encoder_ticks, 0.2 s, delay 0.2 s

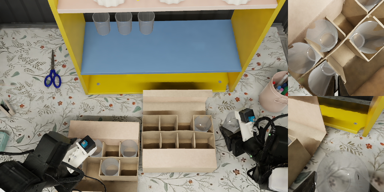R joints -16 91 12 44 -33 -21, 323 -289 31, 80 37 -48, 42 -91 -1, 62. L joints -33 59 34 -44 4 14, 177 177 78, 27 -28 -92, -73 -68 -1, 3. Camera 2 -8 869, 46 0 -89, -1 -100 0
1872,3089,2190,2550,1670,1812,62,1677,2714,2432,1549,2098,2203,3

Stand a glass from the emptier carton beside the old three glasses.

1871,3089,2190,2550,1671,1812,39,1678,2722,2433,1547,2107,2205,0
